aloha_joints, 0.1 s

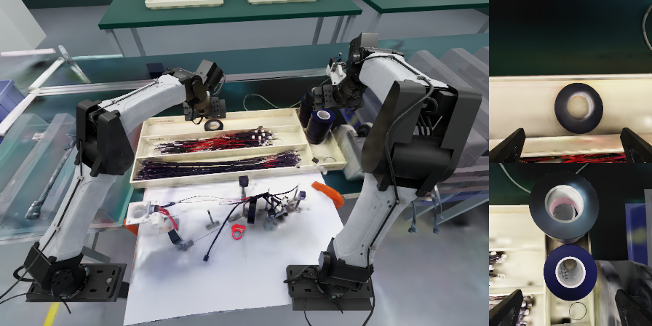R joints -10 111 97 -46 -6 -14, 484 -382 182, 52 1 -86, 7 -100 3, 94. L joints -32 147 139 -55 -17 -34, 532 30 98, 52 2 -86, 8 -100 3, 95. Camera -72 -104 626, 59 0 -81, 0 -100 0
[-0.567, 2.574, 2.420, -0.958, -0.295, -0.587, 1.00, -0.182, 1.931, 1.686, -0.795, -0.102, -0.243, 0.99]

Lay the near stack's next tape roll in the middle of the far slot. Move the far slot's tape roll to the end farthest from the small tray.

[-0.563, 2.586, 2.418, -0.965, -0.328, -0.595, 1.00, -0.186, 1.946, 1.711, -0.830, -0.143, -0.255, 1.00]
